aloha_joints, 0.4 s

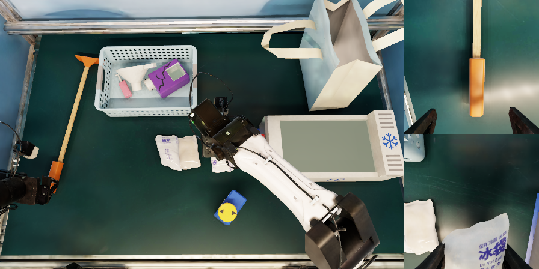R joints 40 117 94 -55 9 36, 360 -48 76, 26 0 -97, 5 -100 1, 61. L joints 38 86 52 -43 15 44, 258 449 71, 33 -6 -94, -15 -99 1, 86. Camera 150 -1 853, 29 1 -96, 0 -100 -1
[0.664, 1.503, 0.909, -0.742, 0.262, 0.768, 0.93, 0.697, 2.047, 1.634, -0.952, 0.154, 0.627, 0.66]

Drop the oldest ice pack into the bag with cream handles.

[0.523, 1.472, 0.925, -0.855, 0.194, 0.555, 1.00, 0.722, 1.965, 1.725, -1.004, 0.276, 0.664, 0.22]
